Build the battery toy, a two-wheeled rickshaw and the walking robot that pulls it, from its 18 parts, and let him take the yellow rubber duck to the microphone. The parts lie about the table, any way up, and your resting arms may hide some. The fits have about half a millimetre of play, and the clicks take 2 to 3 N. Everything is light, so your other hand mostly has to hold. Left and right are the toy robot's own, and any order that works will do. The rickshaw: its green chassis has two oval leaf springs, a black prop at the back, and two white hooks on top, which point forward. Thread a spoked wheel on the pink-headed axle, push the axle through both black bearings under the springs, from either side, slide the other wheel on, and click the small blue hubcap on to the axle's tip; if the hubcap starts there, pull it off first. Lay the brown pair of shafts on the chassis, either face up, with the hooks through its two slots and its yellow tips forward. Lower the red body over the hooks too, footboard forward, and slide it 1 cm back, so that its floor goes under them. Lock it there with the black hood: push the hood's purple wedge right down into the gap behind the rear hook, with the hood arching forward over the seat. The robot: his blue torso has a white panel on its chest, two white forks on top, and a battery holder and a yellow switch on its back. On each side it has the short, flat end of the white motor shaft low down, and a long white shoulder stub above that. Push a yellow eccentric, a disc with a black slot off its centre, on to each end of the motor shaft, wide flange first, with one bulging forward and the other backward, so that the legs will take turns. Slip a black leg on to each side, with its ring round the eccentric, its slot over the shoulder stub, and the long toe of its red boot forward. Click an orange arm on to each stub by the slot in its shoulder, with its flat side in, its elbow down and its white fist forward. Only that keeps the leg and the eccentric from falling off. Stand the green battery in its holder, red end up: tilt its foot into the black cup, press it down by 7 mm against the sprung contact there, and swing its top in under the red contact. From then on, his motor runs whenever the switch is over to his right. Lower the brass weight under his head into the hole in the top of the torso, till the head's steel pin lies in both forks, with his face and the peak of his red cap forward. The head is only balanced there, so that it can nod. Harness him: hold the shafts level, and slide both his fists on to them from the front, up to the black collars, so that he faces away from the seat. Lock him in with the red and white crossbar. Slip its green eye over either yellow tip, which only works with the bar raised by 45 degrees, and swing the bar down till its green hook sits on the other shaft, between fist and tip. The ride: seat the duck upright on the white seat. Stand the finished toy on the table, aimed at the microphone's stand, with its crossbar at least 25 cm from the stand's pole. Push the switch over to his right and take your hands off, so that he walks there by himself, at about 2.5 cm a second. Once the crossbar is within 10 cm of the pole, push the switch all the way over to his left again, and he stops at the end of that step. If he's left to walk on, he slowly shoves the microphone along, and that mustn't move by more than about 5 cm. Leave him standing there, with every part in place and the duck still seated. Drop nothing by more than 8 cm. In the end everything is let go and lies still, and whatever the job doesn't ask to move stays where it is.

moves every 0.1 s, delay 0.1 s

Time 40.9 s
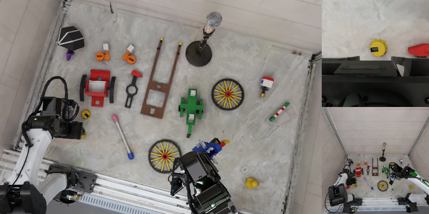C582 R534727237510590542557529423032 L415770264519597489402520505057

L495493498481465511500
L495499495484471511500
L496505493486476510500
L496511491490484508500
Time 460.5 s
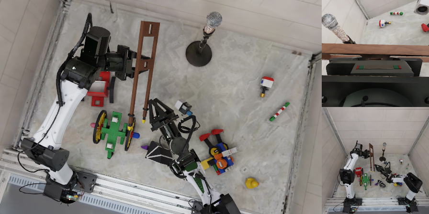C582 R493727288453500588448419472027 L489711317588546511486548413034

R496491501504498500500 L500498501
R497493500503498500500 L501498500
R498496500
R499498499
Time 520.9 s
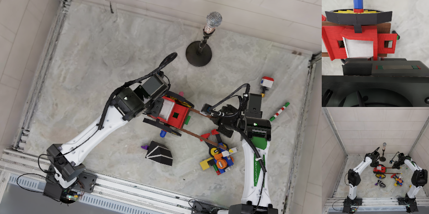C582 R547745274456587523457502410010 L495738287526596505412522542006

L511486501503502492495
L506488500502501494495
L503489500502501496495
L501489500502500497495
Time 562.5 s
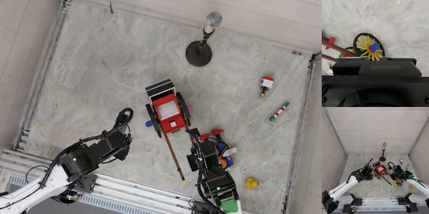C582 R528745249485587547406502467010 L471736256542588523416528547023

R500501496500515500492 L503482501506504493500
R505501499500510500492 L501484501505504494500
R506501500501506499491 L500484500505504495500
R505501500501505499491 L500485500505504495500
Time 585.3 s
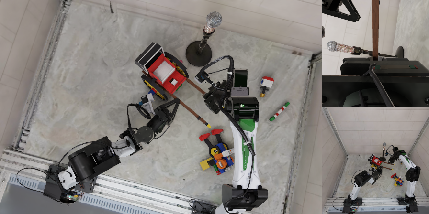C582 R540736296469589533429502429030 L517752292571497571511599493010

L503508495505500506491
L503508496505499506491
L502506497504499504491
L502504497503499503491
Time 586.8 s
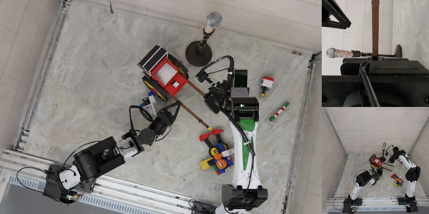C582 R540736296469589533429502429030 L518756290571498571502600500010

hold
hold
R503492489495508504506
R507485478490516508506
R511475464484525512511
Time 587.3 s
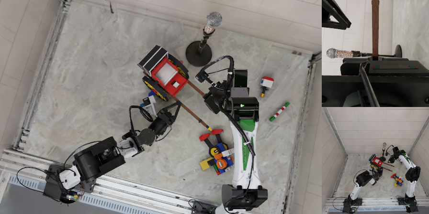C582 R540736296469589533428500431034 L518756290571498570502600500010

R514467454481532514508
R513470451478536516500
R511476452476537517500
R510491457473538517500
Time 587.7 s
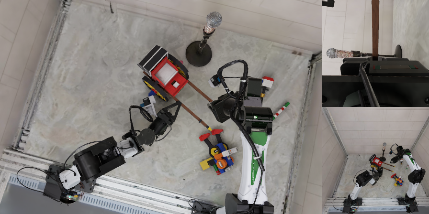C582 R545725285467589530412483455043 L518756290571498570502600500010

R510503461471538517500
R510514465470538518500
R509517468471539518500
R509517471473539517500
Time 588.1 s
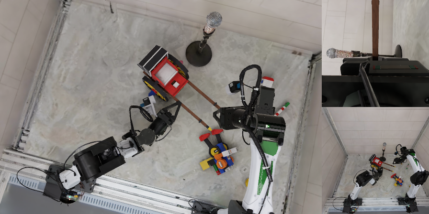C582 R550725276462590521407462495043 L518756290571498570502600500010

R509514473474539516500
R509513475475538516500
R509514476475538516500
R509515476475538517500
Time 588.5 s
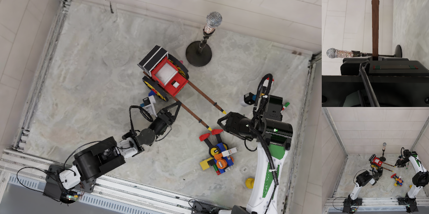C582 R555730269456588515420453539043 L518756290571498570503600500010

R509515477475538517500
R509514479476537517500
R508513480476537517500
R508514480476537517500
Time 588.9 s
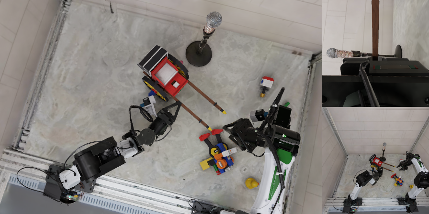C582 R560735262447584513449456574043 L518756290571498570503600500010

R508513479475536517500
R509513479475536518500
R509514479475536518500
R508514478474535519500
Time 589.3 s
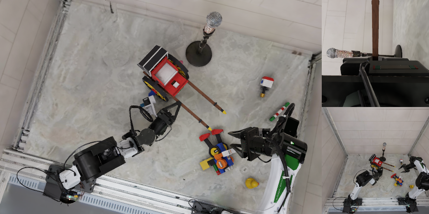C582 R565740256440578516486470594043 L518756290571498571503600500010

R507513479474535520500
R507513479474534521500
R507513478474534521500
R507513478474534522500
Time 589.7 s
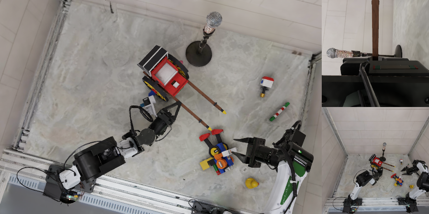C582 R570746249433571521523493597043 L518756290571498571503600500010

R507512478474534523500
R506512478474533524500
R506512479474532525500
R506513479474531526500
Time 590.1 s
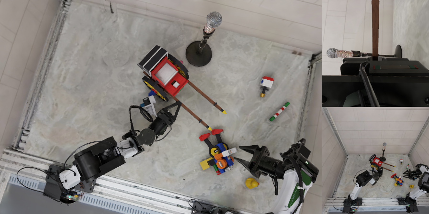C582 R574751241428563531553520582043 L518756290571498571503600500010

R506514479474531527500
R505515478473531530500
R504516477473531532500
R504516478474529532500
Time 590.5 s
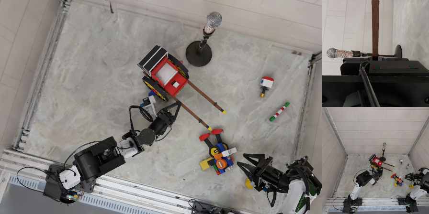C582 R578755234428554543568547556043 L518756290571498571503600500010

R503514480475527532500
R499515485479522529500
R494517489482519526500
R488518495486512520500
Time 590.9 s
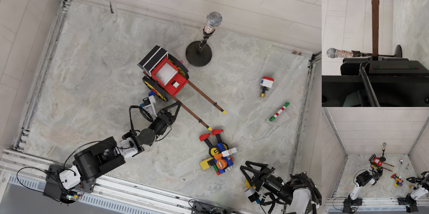C582 R581761229429546553566570527043 L518756290571498571503600500010

R486519500490507516500
R488513501493504512500
R490508499494503511500
R490503498494502510500
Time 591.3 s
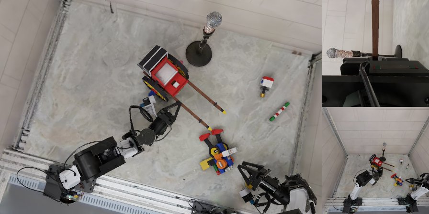C582 R580766229430544556562576519043 L518756290571498571503600500010

R490501497494501510500
R489500496493501510500
R489500495493500510500
R488500495493500510500
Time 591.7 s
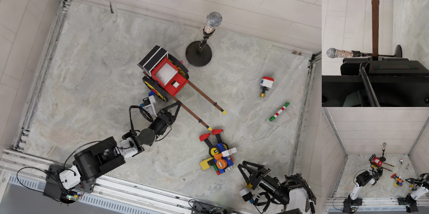C582 R580766229431544557563576518043 L518756290571498571503600500010

R488500495494500510500
R489500495494500510500
R489500495494500510500
R489500495494500510500
R489500495494500510500
R489500495494500510500
R489499495494500509500
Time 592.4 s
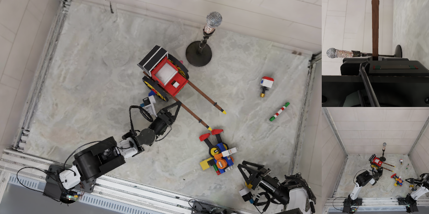C582 R580766229430543557562577517043 L518756290571498571503600500010

R491498496495500508500
R493498497496500505500
R495498497497500504500
R496499498498500503500
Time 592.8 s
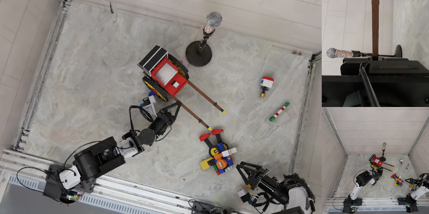C582 R578766228428542556558580515043 L518756290571498571503600500010

R496499498498500503500
R496499498498500503500
R496499498498500503500
R496499498498500503500
R496499498498500503500
R496499498498500503500
R497499498498500503500
R498499498
hold
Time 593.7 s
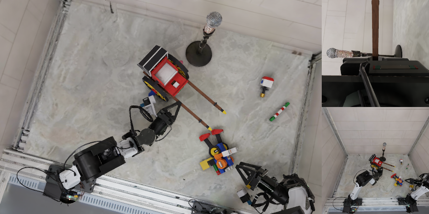C582 R577766228427541555556581514043 L518756290571498571503600500010

hold
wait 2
R497502502
R494504505
R493505506
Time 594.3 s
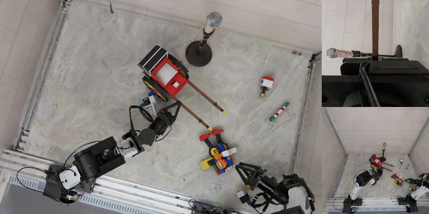C582 R576766228426540554555583513043 L518756290571498571503600500010

R496505508502501498500
R499504509503502496500
R499504509503502496500
R499503510503501495500
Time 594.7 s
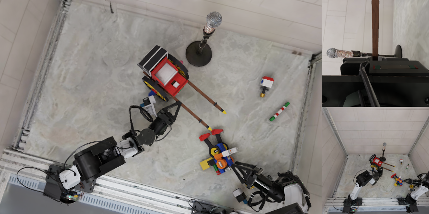C582 R573768229425539553552584512043 L518756290571498571503600500010

R502502509504501495500
R504500508504501495500
R505499506504501495500
R505499505504501496500
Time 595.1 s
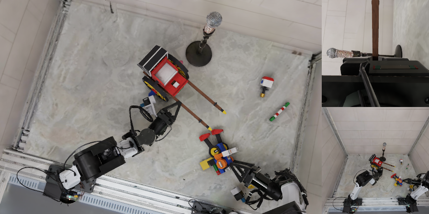C582 R572769230425540553553584511043 L518756290571498571503600500010

R504498504504501496500
R504498504504501496500
R504499504503501496500
R504499504503501495500
R504498504504501495500
R504498504504500495500
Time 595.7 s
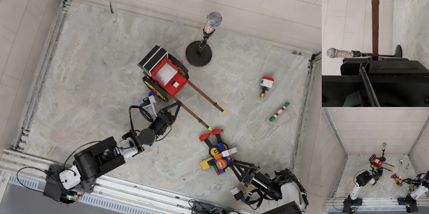C582 R572769230425539554553584511043 L518756290571498571503600500010

R505498504504500495500
R505498504504500495500
R505498504504500495500
R505498504504500495500
R505498504504500495500
R505498504504500495500
R504498504504500496500
R503498503503500497500
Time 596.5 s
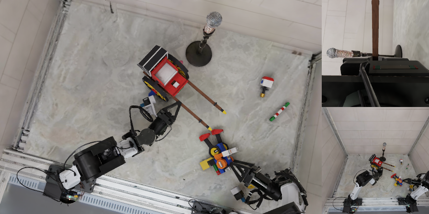C582 R572769230426540554554583512043 L518756290571498571503600500010

R502499503
R502499502
R502499502
R502499502
R502499502
R502499502
R502499502
R502499501
R501500501
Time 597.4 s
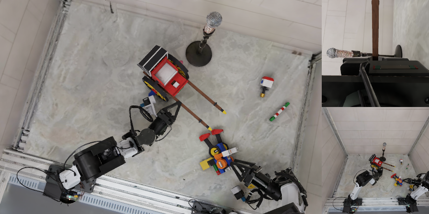C582 R573769231427540555555582513043 L518756290571498571503600500010

hold
hold
R498501502
R496502503
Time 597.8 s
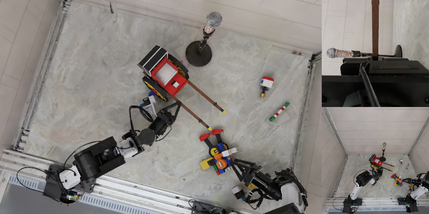C582 R573769231427541555556582514043 L518756290571498571503600500010

R496502503
R494503503
R493505503
R493505502498501502500
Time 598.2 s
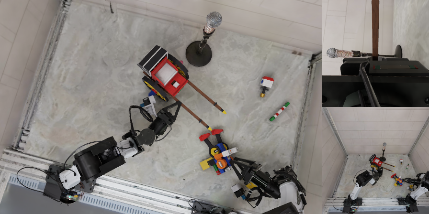C582 R572769233427541555557580516043 L518756290571498571503600500010

R496504500498502502500
R498502499498502502500
R498502498498502502500
R498501498498501502500
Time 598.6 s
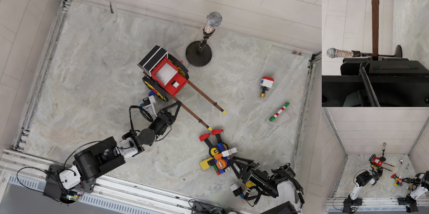C582 R572770233427541555557580516043 L518756290571498571503600500010

R497502498498501502500
R497501498498501502500
R497501498498501502500
R497501498498501502500
R497502498498501502500
R497502498498501502500
R497502498498501502500
R497501497498501502500
R497501497498501503500
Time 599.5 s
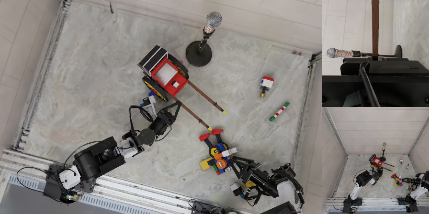C582 R572770234428541555558580515043 L518756290571498571503600500010

R497501498
R498501498
R498501498
R498501498
R498501498
R498501498
R498501498
R498501498
R498501498
R499501499
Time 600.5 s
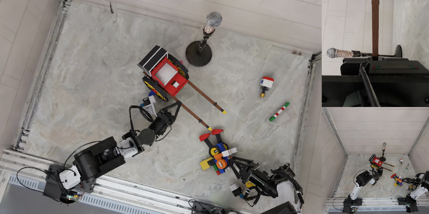C582 R571770233427541555557581515043 L518756290571498571503600500010

hold
hold
hold
R500501499499500501476
R500500499499500500476
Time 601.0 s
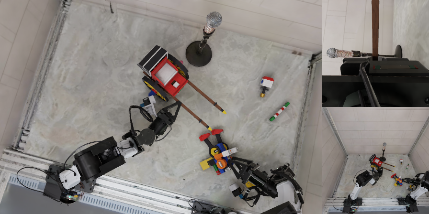C582 R571770233427541555556581514038 L518756290571498571503600500010

R500501499499500500487
R500501499499500500488
R500501499499500500488
R500501499499500500488
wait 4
R500492500
R500483500
R500469500502497496490
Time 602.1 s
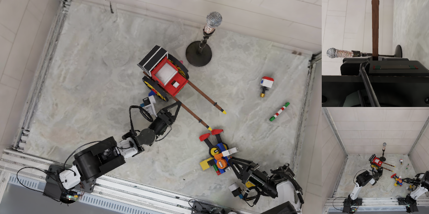C582 R571769233427540555556582514032 L518756290571498571503600500010

R502456500505495493490
R503457500511489486490
R501465499515484481490
R499474497517480478490
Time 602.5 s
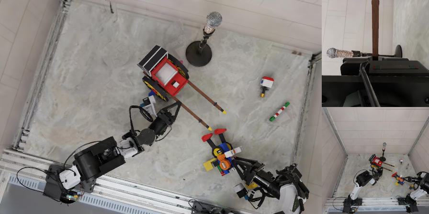C582 R573760233429545554563575521032 L518756290571498571503600500010

R499477496518478476490
R501477497520476474490
R502477498521475473490
R502477498521474473490
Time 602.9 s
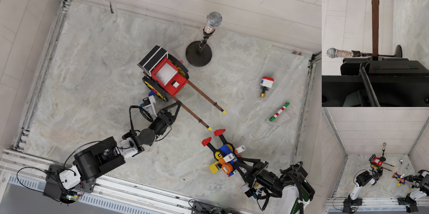C582 R574755233429553547571556544032 L518756290571498571503600500010

R502478498521474473490
R503477498521473472490
R503477498522473472490
R504477499522472472490
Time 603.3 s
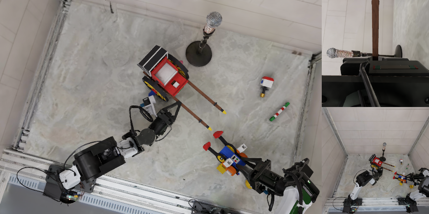C582 R575751233433561541569533565032 L518756290571498571503600500010

R504477499521471472490
R504477499521470472490
R505477500521470472490
R505477499521470472490
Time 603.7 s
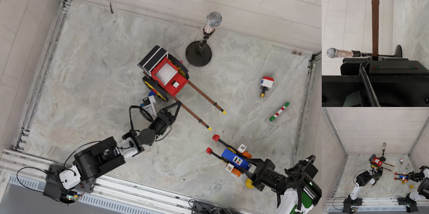C582 R576745233439571535552502586032 L518756290571498571503600500010

R506477500520469472490
R506477500520468471490
R507477501520468471490
R508477501520467471490
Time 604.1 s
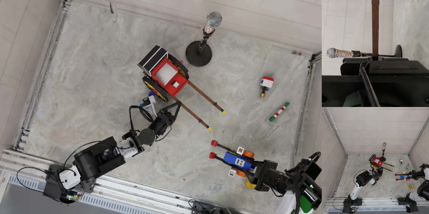C582 R577739233447579531525480595032 L518756290571498571503600500010

R509476502520467471490
R509476503520466470490
R509476503520466470490
R508480504516474477490
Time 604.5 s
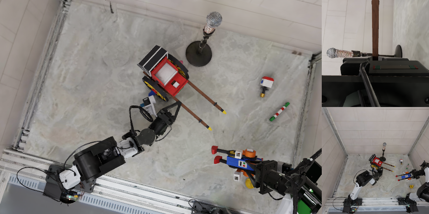C582 R577734233457586528492465593032 L518756290571498571503600500010

R508485505512483483490
R507489506509490488490
R507490507508493490490
R506489508509494492490
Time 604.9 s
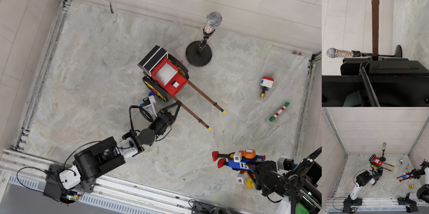C582 R577732232462588526475463589032 L518756290571498571503600500010

R506489508509495492490
R506489508509495492490
R506489508509496492490
R506489508509496492490
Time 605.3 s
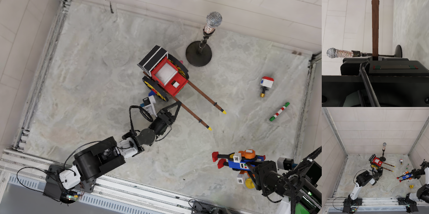C582 R577732232462589526474463589032 L518756290571498571503600500010

R506489508508496492490
R506489508508496493490
R506489509508496493490
R506489509508496493490
R507489509509496492490
R507489509509496492490
R507489509509496492490
R507489509509496492490
R507489509509496492490
R506489509508496493490
R505492508506497495490
R503496505504498497490
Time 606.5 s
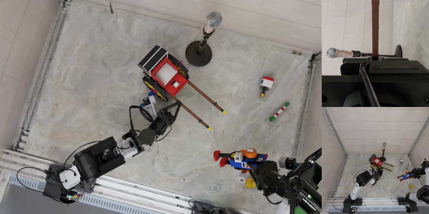C582 R578730233465589530470459586032 L518756290571498571503600500010

R502499503
R501499503
R501499503
R501499503
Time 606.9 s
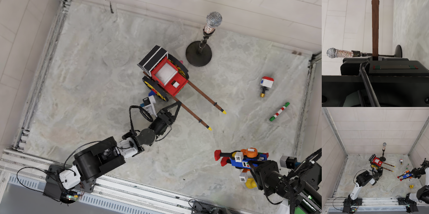C582 R578730233466589530468459585032 L518756290571498571503600500010

R502497503504491493490
R504494504508482488490
R505494505511474484490
R507495505513470482490
R507499507513467482490
